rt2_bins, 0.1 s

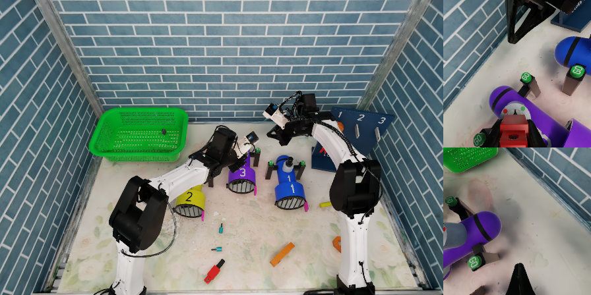R 555 -144 140, 39 60 -70, 83 -56 -3, 0. L 467 -33 145, 63 -53 -57, -77 -55 -33, 23. Camera -106 45 886, 63 0 -78, -1 -100 0

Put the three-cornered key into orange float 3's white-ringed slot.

0 128 128 128 128 127 128 255 128 127 127 122 129 141 255
